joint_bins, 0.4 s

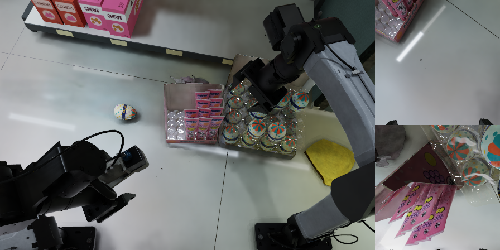R joints 15 99 98 -81 -21 61, 314 -164 212, 3 38 -93, -69 -66 -29, 66. L joints -63 54 63 -66 0 0, 106 105 238, 25 -49 -84, -89 -46 0, 66. Camera 0 -4 785, 39 -4 -92, -2 -100 3

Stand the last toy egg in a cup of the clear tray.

162 161 176 129 142 48 184 128 128 128 128 128 128 182
